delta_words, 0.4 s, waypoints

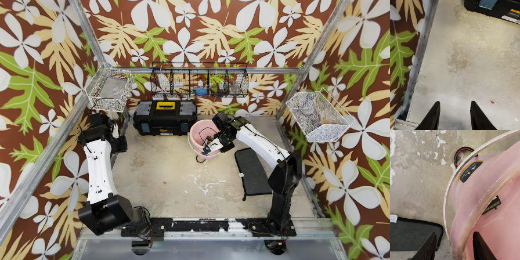R 135 721 469, -11 97 21, -49 -24 84, 40. L -350 635 404, -11 92 39, 96 0 26, 36. Camera 894, 0 78 63, 100 0 0

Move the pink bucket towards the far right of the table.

R down 13 away 1 tipaway 0 open 1 L right 0 open 1
